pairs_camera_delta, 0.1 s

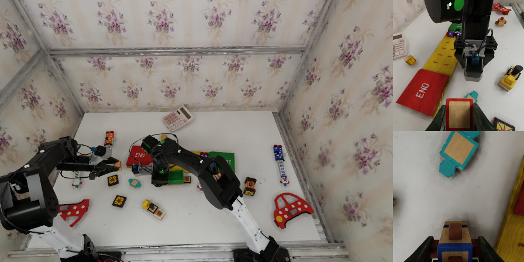R -169 213 921, -26 65 72, -8 -75 65, 54. L -322 136 837, 85 14 51, 21 80 -57, 31. Camera 878, 1 -65 -76

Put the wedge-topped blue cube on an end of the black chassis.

R: position x=+2 y=+2 z=+2 rotation rx=-0.5 ry=+0.4 rz=-0.4 grip=-41 | L: position x=+0 y=+0 z=+0 grip=-31
